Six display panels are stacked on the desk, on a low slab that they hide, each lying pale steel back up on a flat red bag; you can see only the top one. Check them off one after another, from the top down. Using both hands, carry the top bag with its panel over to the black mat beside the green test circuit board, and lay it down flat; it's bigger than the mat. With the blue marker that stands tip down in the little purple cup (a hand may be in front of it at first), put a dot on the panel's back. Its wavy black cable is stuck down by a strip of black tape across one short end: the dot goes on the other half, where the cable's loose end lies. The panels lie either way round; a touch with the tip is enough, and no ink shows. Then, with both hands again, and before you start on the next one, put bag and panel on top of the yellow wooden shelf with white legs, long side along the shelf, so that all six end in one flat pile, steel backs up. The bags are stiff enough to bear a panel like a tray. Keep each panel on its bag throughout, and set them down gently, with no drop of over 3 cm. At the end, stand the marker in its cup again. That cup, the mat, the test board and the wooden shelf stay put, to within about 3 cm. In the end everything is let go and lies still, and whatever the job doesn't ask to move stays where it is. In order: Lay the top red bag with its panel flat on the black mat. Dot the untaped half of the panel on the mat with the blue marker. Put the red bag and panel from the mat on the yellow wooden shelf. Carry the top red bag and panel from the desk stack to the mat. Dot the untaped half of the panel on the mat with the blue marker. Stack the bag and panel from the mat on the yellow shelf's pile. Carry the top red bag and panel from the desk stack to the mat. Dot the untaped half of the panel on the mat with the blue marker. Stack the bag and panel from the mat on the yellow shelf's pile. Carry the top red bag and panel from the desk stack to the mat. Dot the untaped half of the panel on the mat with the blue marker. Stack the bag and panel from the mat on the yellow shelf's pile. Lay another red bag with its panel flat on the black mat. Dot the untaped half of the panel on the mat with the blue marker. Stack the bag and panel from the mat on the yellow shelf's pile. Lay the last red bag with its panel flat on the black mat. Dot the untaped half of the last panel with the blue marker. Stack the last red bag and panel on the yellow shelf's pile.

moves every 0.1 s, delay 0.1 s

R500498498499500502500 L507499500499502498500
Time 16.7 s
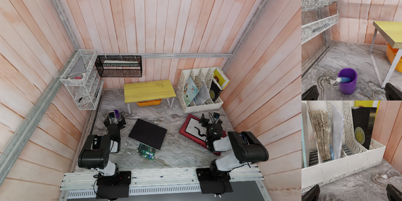C551 R612691373527511596596499473091 L437691368477515596597498523091

R501496497498500504500 L514498500498503496500
R502496495496500505493 L519498500497505495494
R502498494494500506493 L522497501496505494494
R502504494491500506493 L522500502495505494493
R502507494490500506500 L523500503494506494500
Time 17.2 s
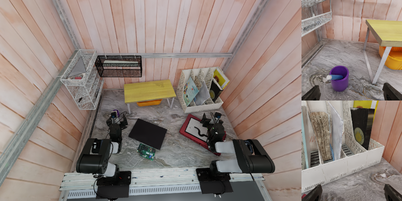C551 R612689371526515595596502473084 L444691368485519597598494517084

R502506495489500506494 L523500502494506493494
R503506495489500507495 L523500502493506493500
R503505495489500507493 L526500502493506493494
R503505494489500507500 L527500502493506493500
R502506493488499507494 L528500501492507493494
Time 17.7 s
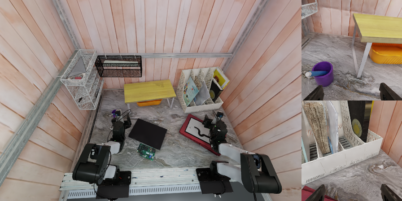C551 R613690368526527593596504472074 L454691368494527596599489509075

R502504492488499507500 L528500501492507493500
R502503491488500508493 L531498501492508492493
R501503491488500508494 L534499501492509491495
R502504490487500509492 L536499500491509491492
R502504489486500509494 L537498500491510491494
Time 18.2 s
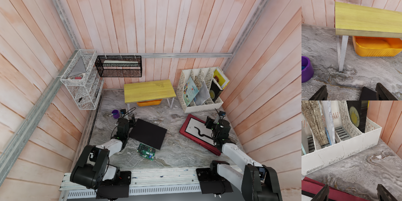C551 R615691365524542588596507471063 L465692369507536593598481500064

R502502487486500509491 L540498499490511490491
R501501486486499509494 L541498499489511490494
R502501485485499510490 L544499498488512489491
R502502484484499510493 L546501497487512489493
R501502483483499511489 L548505496486513490489
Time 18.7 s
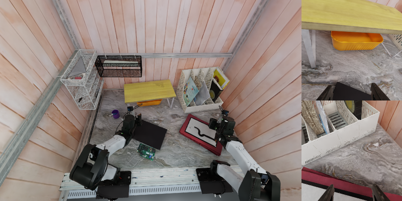C551 R618691361520558579594510469049 L481689369525543587594469488049

R501503482483499511492 L549506496485513490492
R499504485486499509500 L536505497488510492500
R498505484486498508495 L536504497488510492494
R498505483485498508495 L539505496487510491494
R501502485487498507500 L541504496488510491500
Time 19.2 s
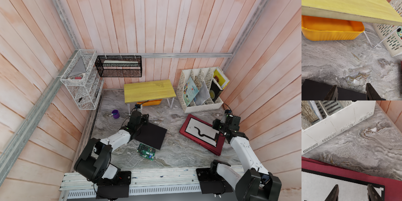C551 R619692356514573567593514466037 L497691369541551576589458480036

R502503485487498507500 L543504496489510491500
R501505483487498507500 L544505496489510492500
R502506482486499508500 L548506496488511492500
R500503486489498506500 L537503497490509493500
R500503486489498506507 L537503497491509493500
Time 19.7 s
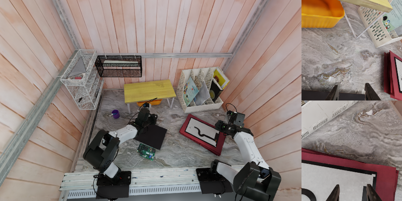C551 R622695351509584554591515462037 L513693368555555563581447474036

R500504484488498507508 L539504496490509492500
R503504483487499508505 L548506496489511492500
R501502486490499506500 L539504496491509493500
R500502485490499506505 L538503496491509493500
R500503483489499507505 L540503496490509493500
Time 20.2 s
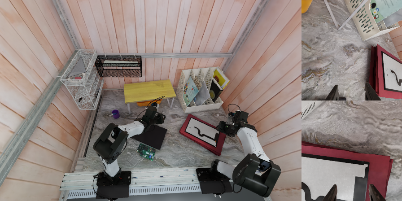C551 R624697346504591542590515459046 L527696368566555552574439472036

R503504482487499508500 L547505497489511492500
R501502485489499507500 L538504495491509493500
R499502484489499507505 L536505495490509494500
R499502482488499508505 L539505495490509493500
R500503481487500509500 L545504497490510493500
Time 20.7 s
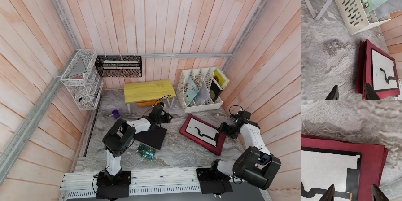C551 R627699341499596529588515456053 L542697369575553539565430470036

R499502485490499508500 L535505495491509494500
R497501485491499507500 L529505495492508496500
R496499486492499507500 L525504497493506496500
R497499487492500507500 L525504499494506497500
R497499488492500506500 L524505497494506497500
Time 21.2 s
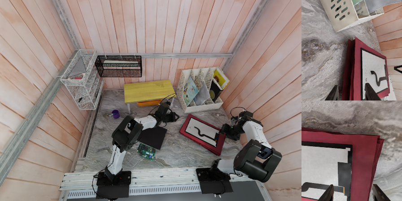C551 R628701337493598519587515453053 L554699369581551529558424470036

R496499489493500506500 L520505496494505498500
R496498491495500505500 L514504497495504498500
R497497491495500504505 L512504497496503499500
R496497492495500504505 L511504498496503499500
R497497492495500505500 L513505499497503499500
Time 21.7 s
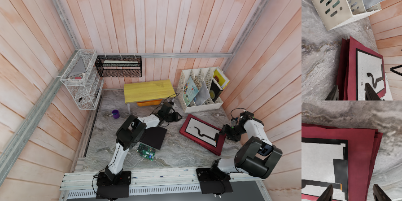C551 R628702336490599514586515452057 L558700370583550525555422470036

R497498491495500505500 L513505499497503499500
R497498491495500505500 L513505499497503499500
R496497492496500504500 L510504498497502500500
R495496494497500503500 L507503498497502500500
R496495494497500503500 L505503497497502500500
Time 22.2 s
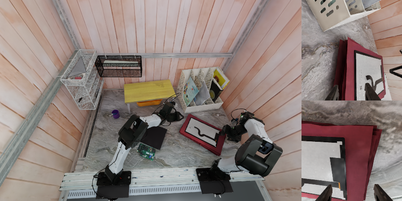C551 R629703334488599511586515451057 L561700370584549523554422470036

R496495494497500503500 L504503498
R496495495498500503500 L504503498
R496497495498500503500 L504503498
R496499496 L503503498
R497499498 L502502498
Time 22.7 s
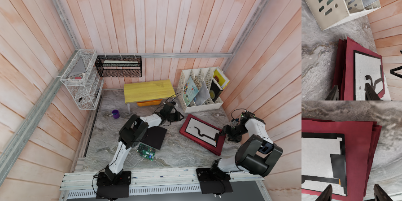C551 R628702333487599508585516450057 L562701370584549522554421471036

L502501498
hold
hold
hold
hold
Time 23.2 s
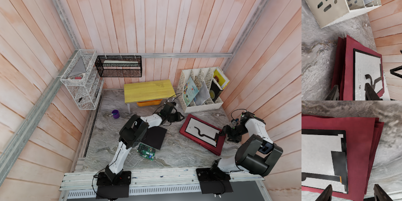C551 R628701333485599508585517450057 L562701369584550520554421471036

hold
R501506499 L501505500
R500511497 L502509500
R500515496 L503511499501501500500
R499516496 L504509499
R499514497500501500500 L504505500
R500513499 L504503501
R500514498 L504503501
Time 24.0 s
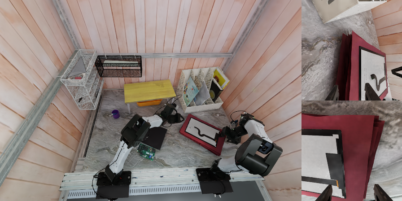C551 R628705332485599508585517450057 L563706368584551519554421472036

R500514498 L503503502
R500514498500501499500 L503503502
R500511498 L503501502
R500508498 L502499502
R500505499 L502497502
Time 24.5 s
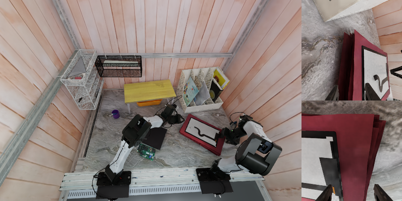C551 R628708332486599509585517450057 L564708368584551519554421472036

R500505498 L502497502
R499505498 L501497502
R499504497 L501497502
R500502498 L501498502
hold
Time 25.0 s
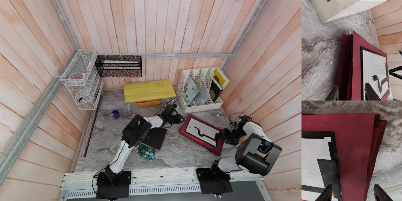C551 R628709331486599509585517450057 L564707369585550519553421471036

hold
hold
hold
hold
hold
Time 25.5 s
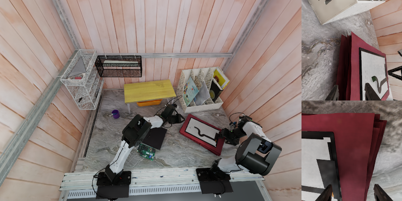C551 R628709331486599509585517450057 L565707369585549520553421470036

hold
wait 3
R497500501 L500505498
R494501503500502500500 L501509498
R492501505 L502511497
R491500507 L502513497
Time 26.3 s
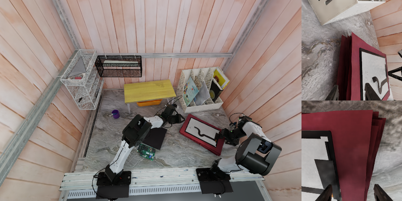C551 R627710331486599508583516447057 L565708369585549520553421470036

R490498509 L501509498
R490498510 L499505498
R493498508 L498503499
R493498508 L498502499
R491498509 L498503499
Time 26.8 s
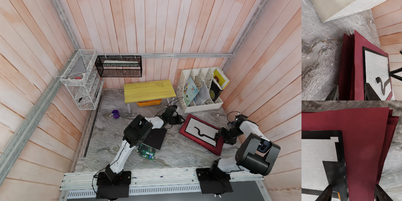C551 R625710332487599507583514446057 L566710369585549520553421470036

R489498510 L498503499
R488497510503499501500 L498502499
R488497510503498501500
R488497510503498502500
R491497509503498502500
